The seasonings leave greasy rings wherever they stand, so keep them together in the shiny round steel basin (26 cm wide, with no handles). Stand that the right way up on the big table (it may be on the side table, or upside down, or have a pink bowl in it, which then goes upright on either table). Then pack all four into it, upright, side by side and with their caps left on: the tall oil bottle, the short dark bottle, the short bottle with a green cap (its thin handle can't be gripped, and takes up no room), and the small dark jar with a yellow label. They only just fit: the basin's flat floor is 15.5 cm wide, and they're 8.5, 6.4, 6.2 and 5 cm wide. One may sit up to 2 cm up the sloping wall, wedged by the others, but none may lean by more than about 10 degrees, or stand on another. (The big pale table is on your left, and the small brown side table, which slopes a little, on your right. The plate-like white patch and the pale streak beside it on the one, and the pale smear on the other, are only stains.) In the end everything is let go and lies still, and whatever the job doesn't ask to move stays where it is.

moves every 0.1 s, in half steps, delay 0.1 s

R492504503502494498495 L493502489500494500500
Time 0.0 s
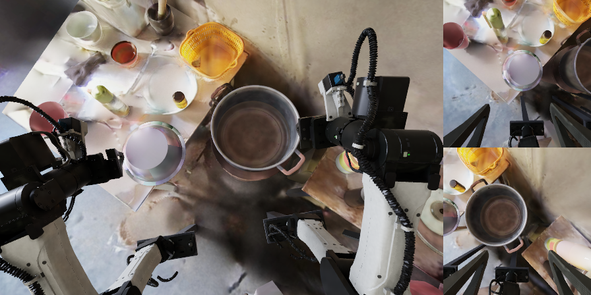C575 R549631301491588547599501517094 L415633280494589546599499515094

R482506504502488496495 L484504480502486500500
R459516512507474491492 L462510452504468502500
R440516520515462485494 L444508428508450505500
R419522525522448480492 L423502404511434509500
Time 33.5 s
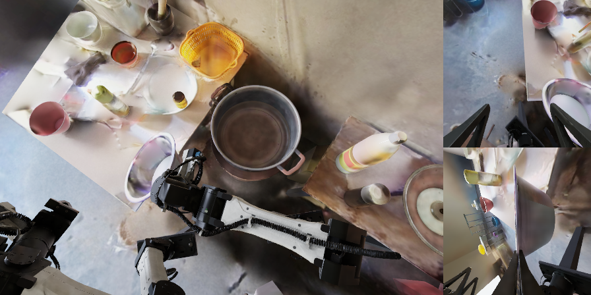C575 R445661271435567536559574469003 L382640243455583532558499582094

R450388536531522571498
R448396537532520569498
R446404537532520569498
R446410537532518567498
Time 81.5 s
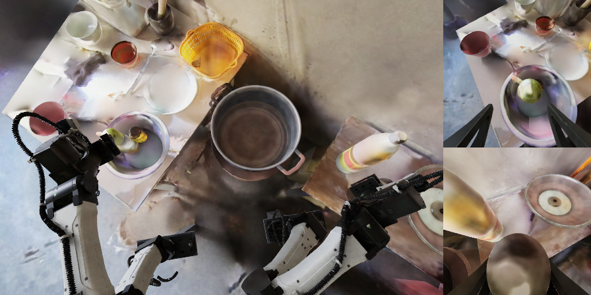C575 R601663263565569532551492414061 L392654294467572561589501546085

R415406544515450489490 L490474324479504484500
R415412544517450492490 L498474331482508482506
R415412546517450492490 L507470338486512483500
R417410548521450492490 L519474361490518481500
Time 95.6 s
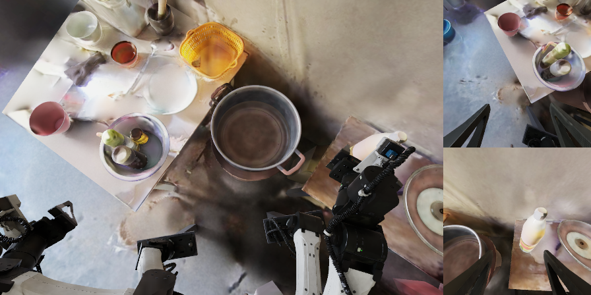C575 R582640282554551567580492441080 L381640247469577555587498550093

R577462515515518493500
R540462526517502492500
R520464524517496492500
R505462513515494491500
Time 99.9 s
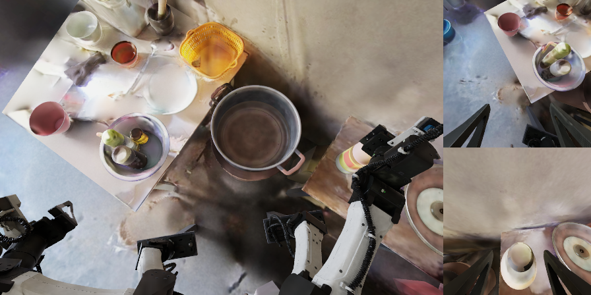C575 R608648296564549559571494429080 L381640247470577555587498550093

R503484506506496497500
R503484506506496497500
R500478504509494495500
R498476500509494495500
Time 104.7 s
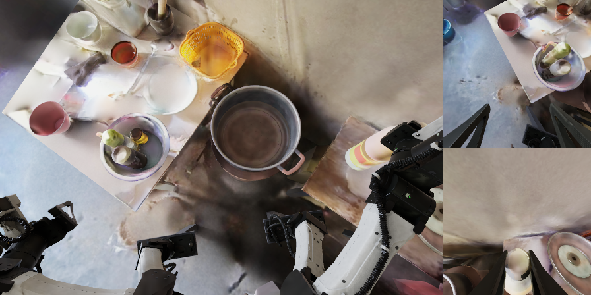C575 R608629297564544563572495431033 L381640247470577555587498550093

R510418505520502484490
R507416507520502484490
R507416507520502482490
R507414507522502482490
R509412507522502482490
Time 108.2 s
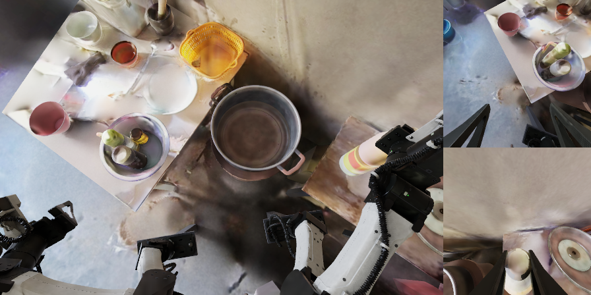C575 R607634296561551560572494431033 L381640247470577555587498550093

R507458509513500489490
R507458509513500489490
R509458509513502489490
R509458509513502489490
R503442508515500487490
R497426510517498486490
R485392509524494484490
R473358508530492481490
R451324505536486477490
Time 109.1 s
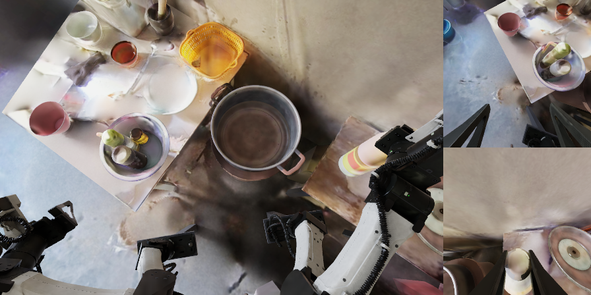C575 R606633296561551561573494432033 L381640247470577555587498550093

R457344504534488479490
R446344497536486481490
R428352493534478485490
R406348495533468487490
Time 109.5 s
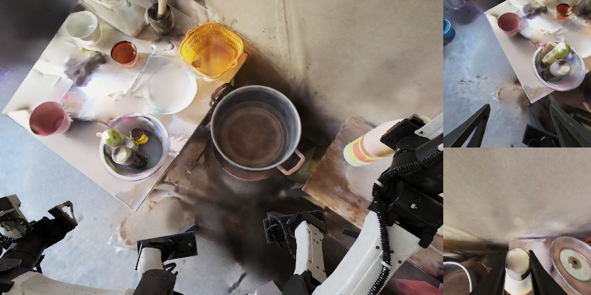C575 R600618298558542570578496437033 L381640247470577555587498550093

R426370493531476487490
R416372492533470489490
R406378493531464489490
R396384494529458491490
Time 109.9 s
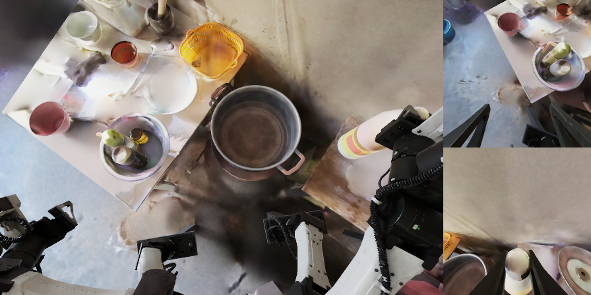C575 R589607298548536580586498449033 L381640247470577555587498550093

R390384494531456491490
R405394489531462491490
R407404487529464493490
R407412487527462492490
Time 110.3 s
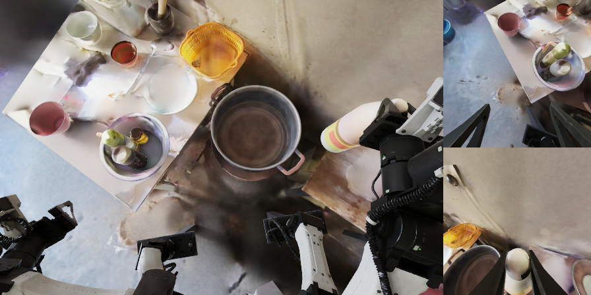C575 R573600300529533590595500469033 L381640247470577555587498550093

R417416486527466494490
R415418488527466494490
R411420488526464496490
R421420489526468496490
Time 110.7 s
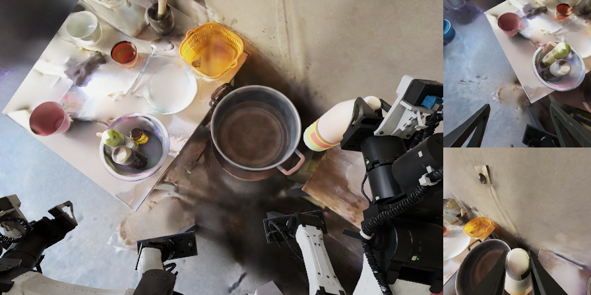C575 R560599301510534594599501489033 L381640247470577555587498550093

R425420491528470499490
R424422499528470501490
R424422501528470503490
R423420507528472505490
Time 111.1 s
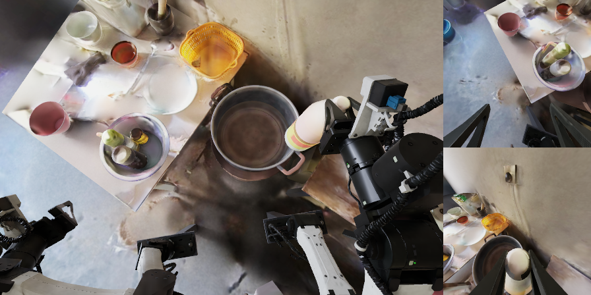C575 R545599301492534594600500509033 L381640247470577555587498550093

R422416513530474505490
R418410514531474507490
R420404513533476509490
R423398511537480514490
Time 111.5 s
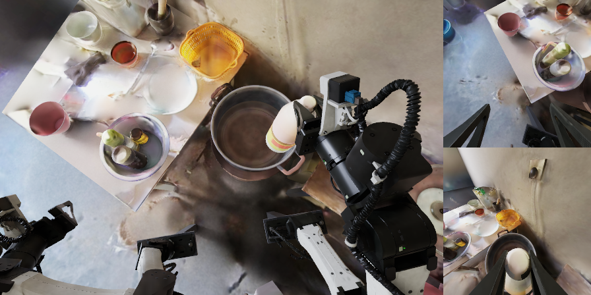C575 R531601303474537589596500528033 L381640247470577555587498550093

R421394509539480516490
R447394507537488517490
R447398507534488519490
R439400506532486521490
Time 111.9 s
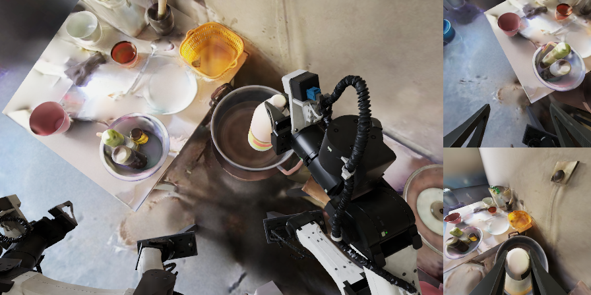C575 R518601303461536585591499542033 L381640247470577555587498550093

R421398503532482521490
R434398502532484523490
R436396502532486523490
R434394502532484525490
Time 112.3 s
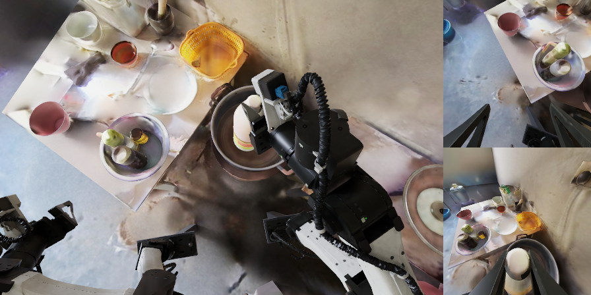C575 R506601303451537579585499552033 L381640247470577555587498550093

R420394500532480525490
R434396502530482525490
R432396500530482527490
R426394497530482527490
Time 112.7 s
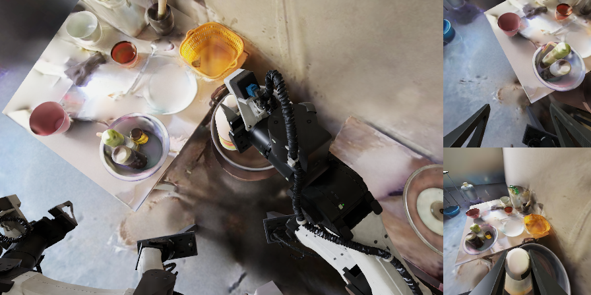C575 R495602304444537574580499560033 L381640247470577555587498550093

R410394496529478529490
R428394497529482529490
R430396499527484529490
R426394499527486529490
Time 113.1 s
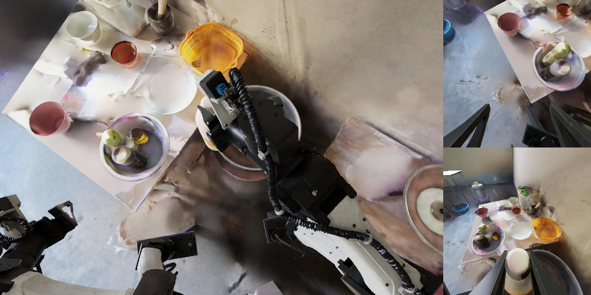C575 R483603304437536568573500568033 L381640247470577555587498550093

R410392498527484531490
R428392497527488531490
R430396499525490530490
R428394499525490530490
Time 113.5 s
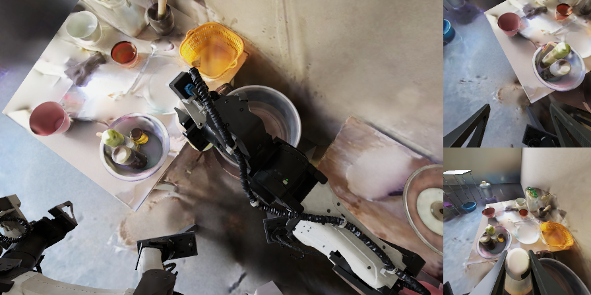C575 R470604304431536562567500574033 L381640247470577555587498550093

R414392500525486532490
R430392501525490532490
R430396499523490532490
R426396497523488532490
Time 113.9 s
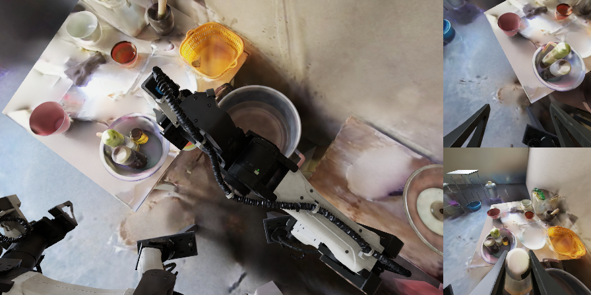C575 R459605304427536558562500578033 L381640247470577555587498550093

R412392496523486532490
R430392495523488532490
R430396493521488532490
R426398493521488532490
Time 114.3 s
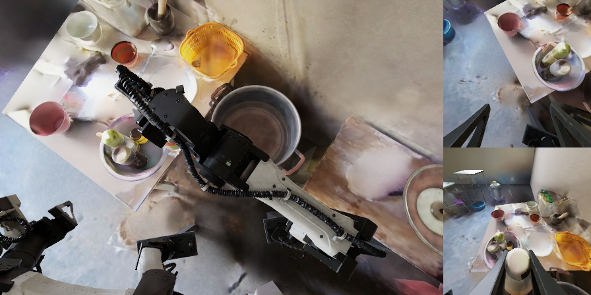C575 R447606305424535554558500582033 L381640247470577555587498550093

R422396493521488532490
R413408490517486530490
R411418488516486526490
R431418487516490526490
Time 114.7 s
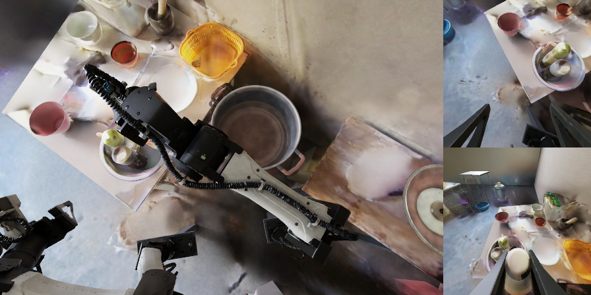C575 R435606305420534550553500585033 L381640247470577555587498550093

R435430486512490523490
R439438484510490519490
R451432489512492521490
R457444490512492523490
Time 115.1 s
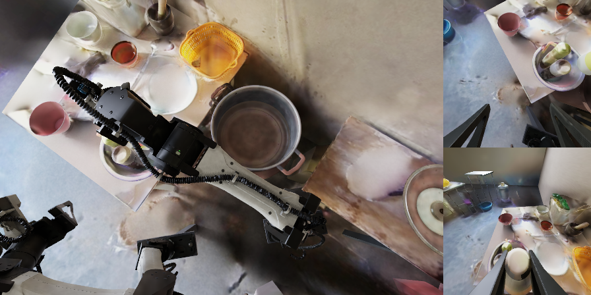C575 R424608305418534547550501587033 L381640247470577555587498550093

R467452489512494523490
R469448491514494525490
R473454491515496528490
R477458492515496528490
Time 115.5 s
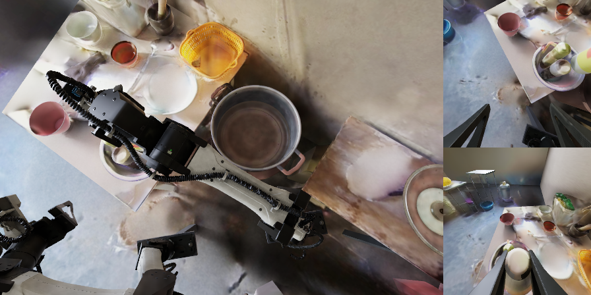C575 R420611305418534545548501588033 L381640247470577555587498550094

R485454491515496530490
R493422487517496532490
R501392484521498538490
R506370480524498544490
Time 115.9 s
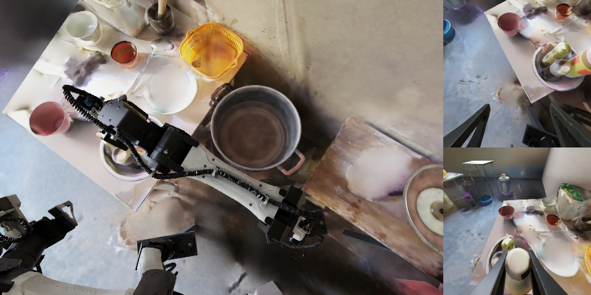C575 R418624305419540544548501588033 L381640247470577555587498550094

R510366479524498544490
R512366479522498542490
R510354481522498542490
R510350481522498542490
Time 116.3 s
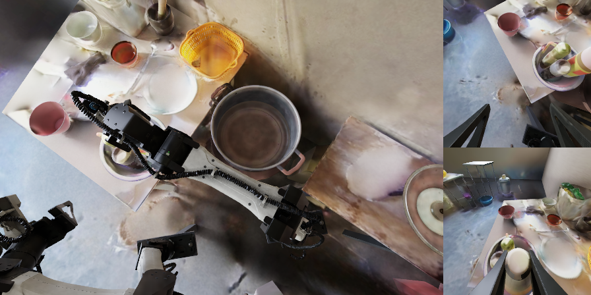C575 R418628305419538544548501588033 L381640247470577555587498550094

R510348481522498540490
R512352479521498538490
R512356479521498538490
R512358479521498536490
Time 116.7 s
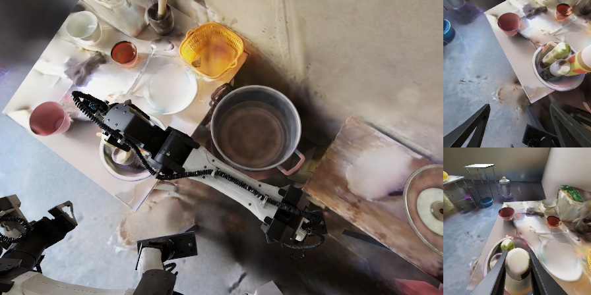C575 R418626306418537544548501588033 L381640247470577555587498550094

R512358479521498536490
R512358479521498536490
R512358479521498536490
R512358479521498536490
R512370481519498536490
R509388489517498532490
R502422498514500525490
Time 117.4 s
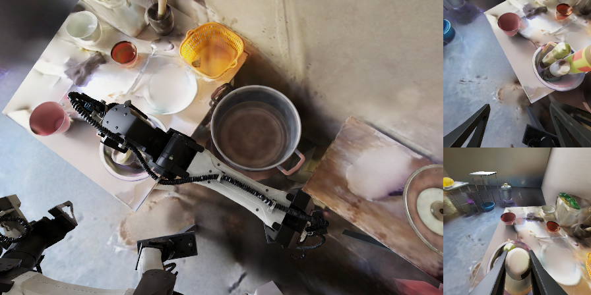C575 R419617303415529545547500588033 L381640247470577555587498550094

R496460504508500517490
R491482505505500511490
R491486505503500508490
R491486505503500508490
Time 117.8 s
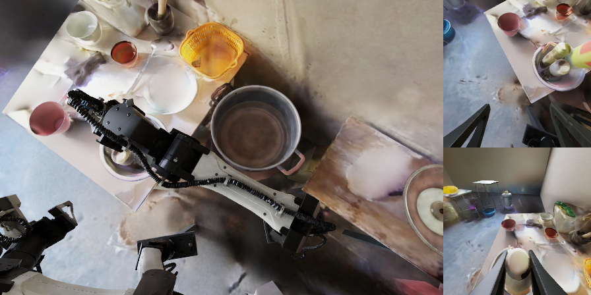C575 R420611303414523546547500588033 L381640247470577555587498550094

R491486505503500508490
R491486505503500508490
R491486505503500508490
R491488505503500508490
R491488505503500508490
R491492505501500506490
R492494503
R494494503
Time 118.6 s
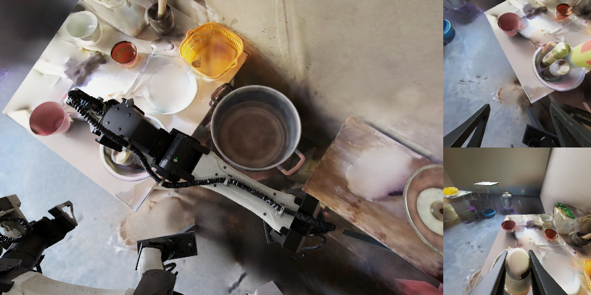C575 R420610303414521546547500588033 L381640247470577555587498550094

R494494503
R493496505
R494494503
R494496503
R494496503
R492496503
R494496503
R494496503
R495508506498500500490
R495522506495500493490
R495542510491502485490
R493562513486502479490
R492578519483502472490
R490590525481504468490
R488610525479504466490
R490626523479504464490
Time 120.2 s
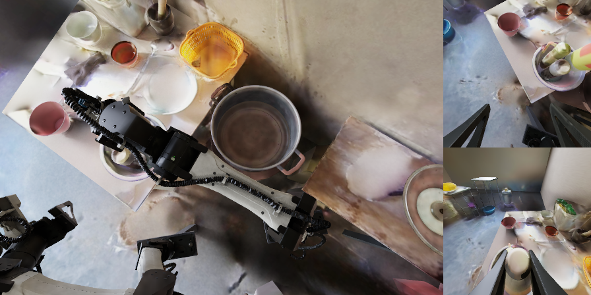C575 R419613303415528545547500588033 L381640247470577555587498550094

R496630520483504470490
R498626518486504477490
R499620516491504485490
R497606514495504491490
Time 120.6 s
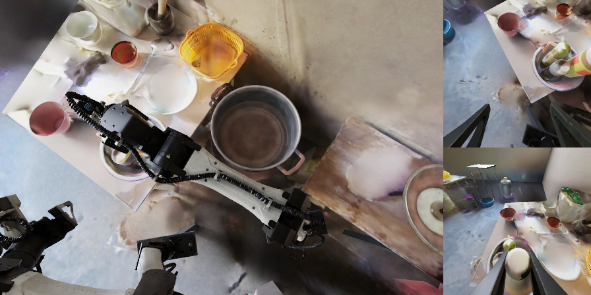C575 R418626303418538543547500588033 L381640247470577555587498550094

R495582512
R491564509
R491568507
R491570507497504494490
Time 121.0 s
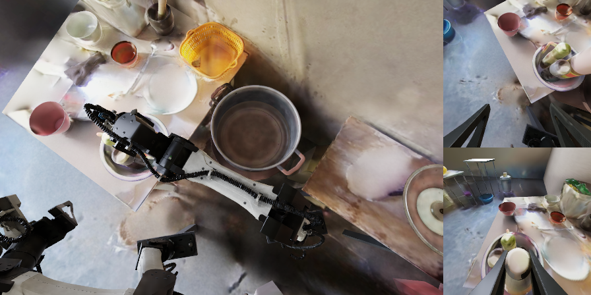C575 R417637304418539543547500589033 L381640247470577555587498550094

R493568507497504492490
R493568507495504491490
R491576507495504489490
R491578507495506489490
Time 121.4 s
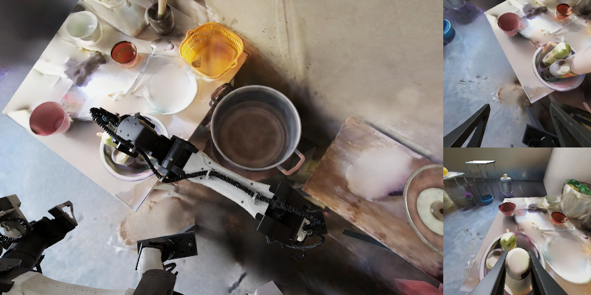C575 R416640304418537543546500589033 L381640247470577555587498550094

R491574507493506489490
R491558507497504494490
R489544507498502498490
R489544507
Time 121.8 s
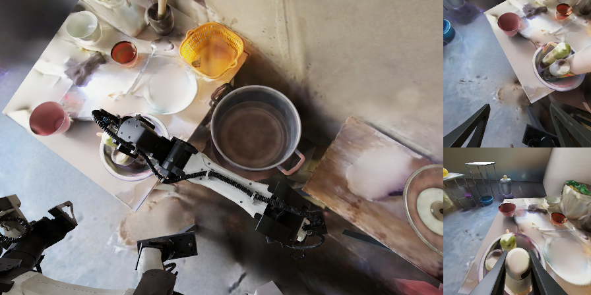C575 R416640304417535544547500588033 L381640247470577555587498550094

R491544505496502496490
R491544505497502494490
R491544505497502494490
R491544505497502494490
R491544505497502494490
R491546505497502494490
R491546505497502494490
R491544505497502494490
